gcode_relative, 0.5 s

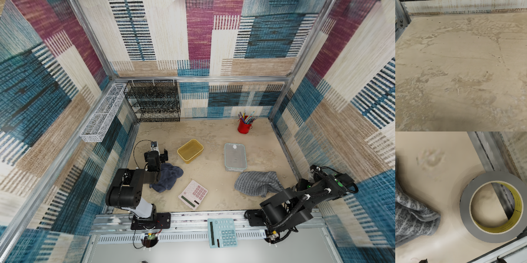R 112 -487 130, 31 -18 -93, -45 -89 2, 48. L 386 321 86, 89 17 -41, 13 -98 -11, 95. Camera -113 56 901, 63 -1 -78, -2 -100 -1

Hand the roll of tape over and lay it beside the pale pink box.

T1 G91 G1 X-12.0 Y-8.6 Z-2.1 A-0.3 B-0.3 C-2.0 S48.1
